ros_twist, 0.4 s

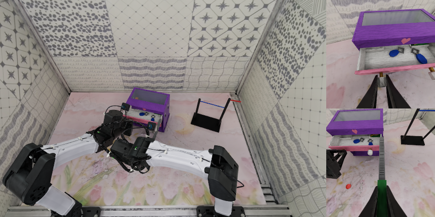R 240 -12 194, 70 -18 -69, -26 -96 -2, 17. L 397 106 145, 77 -29 -57, -35 -94 0, 18. Camera -117 -56 884, 63 -1 -78, -1 -100 1

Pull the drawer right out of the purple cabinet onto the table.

right_twist: {linear: {x: -0.047, y: -0.098, z: 0.033}, angular: {x: 0.00, y: 0.00, z: 0.00}}
right_gripper: {position: 0.000}
left_twist: {linear: {x: -0.011, y: 0.003, z: -0.002}, angular: {x: 0.00, y: 0.01, z: -0.02}}
left_gripper: {position: 0.000}
